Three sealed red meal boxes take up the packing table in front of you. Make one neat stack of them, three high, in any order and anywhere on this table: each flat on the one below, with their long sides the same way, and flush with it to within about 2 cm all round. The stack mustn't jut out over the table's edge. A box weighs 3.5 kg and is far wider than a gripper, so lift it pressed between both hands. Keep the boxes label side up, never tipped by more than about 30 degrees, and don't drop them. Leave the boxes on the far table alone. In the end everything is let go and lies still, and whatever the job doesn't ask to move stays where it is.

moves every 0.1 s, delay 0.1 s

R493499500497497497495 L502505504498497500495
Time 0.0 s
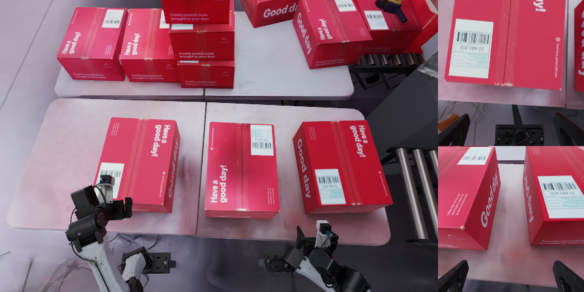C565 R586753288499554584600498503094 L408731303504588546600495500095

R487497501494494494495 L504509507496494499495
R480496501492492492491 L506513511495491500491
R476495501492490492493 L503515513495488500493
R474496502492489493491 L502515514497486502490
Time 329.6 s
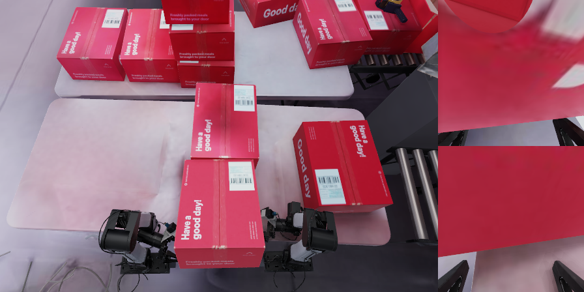C565 R537804297406532514521522595094 L462793269591519462480441422094

R491494502497502505500 L508458535474473485500
R493496503498502504500 L508458535474473485500
R494498504499502504500 L508458535474473485500
R494500504499501503500 L508458535474473485500
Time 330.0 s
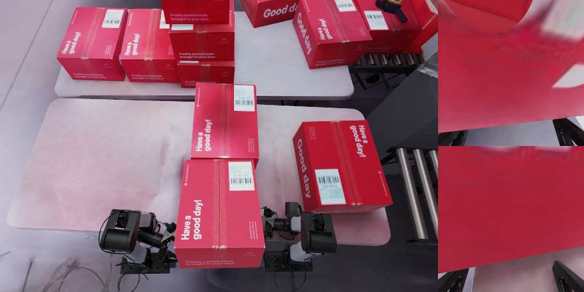C565 R535804298406530514522524595094 L462793269591519462480441422094

R494501503 L508458535474473485500
R494501502498501501500 L508458535474473485500
R494501501497502501500 L508458535474473485500
R495502500496502501500 L508458535474473485500
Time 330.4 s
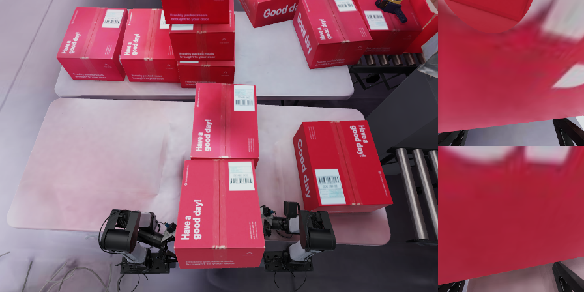C565 R533804299405528514521522595094 L462793269591519462480441422094

R495501501496503501500 L508458535474473485500
R495500501496503501500 L508458535474473485500
R494499500496503501500 L508458535474473485500
R494498500496502501500 L508458535474473485500
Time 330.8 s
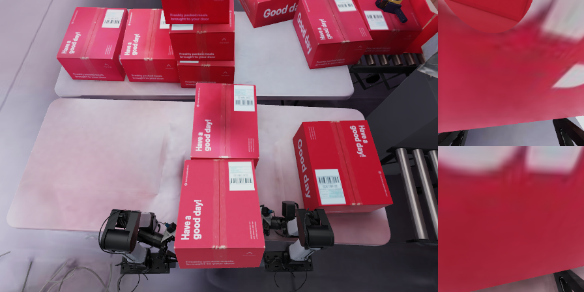C565 R531803300405527515522522595094 L462793269591519462480441422094

R495494500497501503500 L508460531476475486500
R495490500497499504500 L508462528477477487500
R495486499497498506500 L508465525479479488500
R494482499498496508500 L508467522480481489500
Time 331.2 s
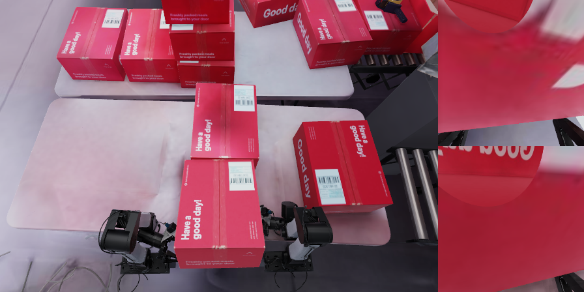C565 R531804300405527517523521595094 L462793269591519462480441422094

R493479499499495509500 L508469520482482489500
R493476499500494510500 L507471518483484490500
R493476499500494510500 L507471518483484490500
R492473499501493512500 L507473516485485491500
R492470499502492513500 L507475514486486492500
R492470499502492513500 L507475514486486492500
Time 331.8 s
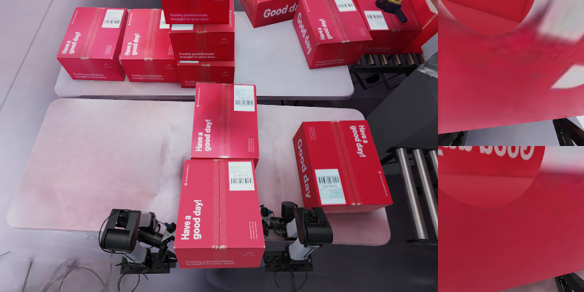C565 R531803300405527517523520595094 L462793269591519462480441422094

R492467498503491514500 L506478513487487492500
R491464498504490516500 L506480511489489493500
R491464498504490516500 L506480511489489493500
R491464498503490516500 L506479511489489493500
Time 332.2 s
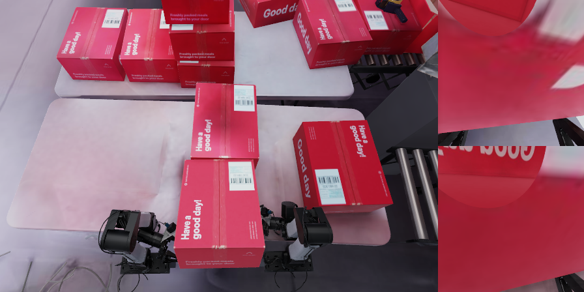C565 R531803300405526517523519596094 L462793269591520462480441422094

R491466497501490515500 L506479511489489493500
R491466497500490515500 L506479511489489493500
R491466496500490515500 L506480511489488493500
R491467496500490515500 L506479511489489493500
R491466496500490515500 L506479511489489493500
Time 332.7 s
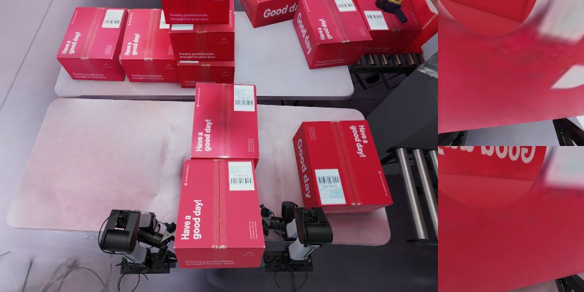C565 R531803301405526518523517596094 L462793269591520462480441422094

R491467496499490515500 L506480511489489493500
R492467496499490515500 L506480511489489493500
R492467496499490515500 L506480511489489493500
R492467496499490515500 L506479515492487492500
R492468496499490515500 L506479520495485491500
R492468496499490515500 L505479524498483490500
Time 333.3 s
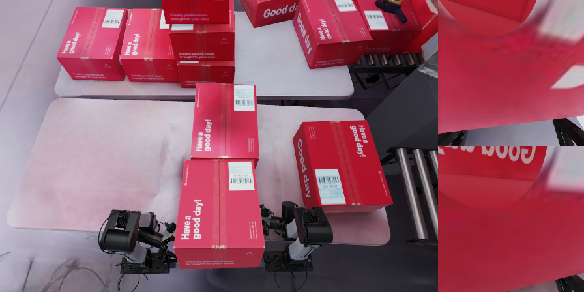C565 R531803301405526518523516596094 L462793269591520462480441422094

R493468496499490515500 L505478527500482488500
R493468496499490515500 L505479530501481488500
R493468496499490515500 L505480534503480487500
R493468497500490515500 L505481537505480486500
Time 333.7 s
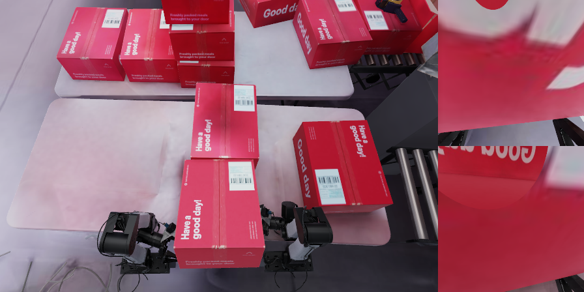C565 R531803300405526518523517596094 L461793269591521464481444419094

R493467497500490515500 L506481540506480486500
R493467497500490515500 L505482540505480485500
R493467497501490515500 L505481541505480485500
R493466497501490515500 L504481541504482484500
